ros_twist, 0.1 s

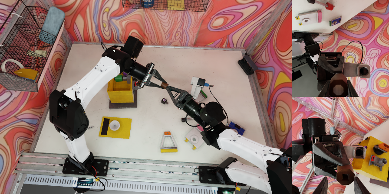R 280 -46 256, 64 76 11, 40 -20 -90, 36. L 301 -17 256, -20 -87 -44, 80 -41 44, 23. Camera -87 24 853, 48 3 -88, 6 -100 0

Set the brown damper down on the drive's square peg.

right_twist: {linear: {x: -0.004, y: -0.007, z: 0.044}, angular: {x: 0.00, y: 0.00, z: 0.00}}
right_gripper: {position: 0.036}
left_twist: {linear: {x: 0.044, y: 0.014, z: -0.053}, angular: {x: 0.33, y: -0.49, z: 0.01}}
left_gripper: {position: 0.000}
